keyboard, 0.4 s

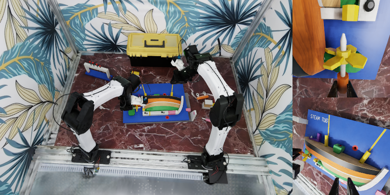R 151 790 548, -48 87 11, 84 43 32, 12. L -100 900 447, 1 100 1, 7 1 -100, 13. Camera 979, 1 87 50, 100 -1 0

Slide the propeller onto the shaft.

R> r1 x1 L> a1 s1 x13
